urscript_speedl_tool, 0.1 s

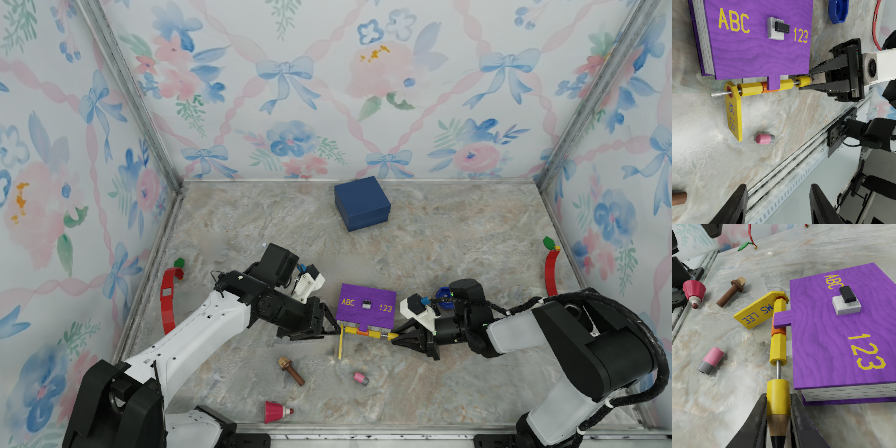R 135 847 343, -91 40 3, 14 25 96, 16. L -17 748 316, 70 72 -4, 71 -69 -12, 44. Camera 881, 0 78 62, 100 0 0

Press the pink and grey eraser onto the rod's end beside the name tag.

speedl(in_tool([0.000, 0.000, 0.000, 0.00, 0.00, 0.00]), a=5) # right
rq_move(229) # right
speedl(in_tool([-0.010, 0.002, 0.025, 0.02, -0.13, 0.65]), a=5) # left
rq_move(133) # left
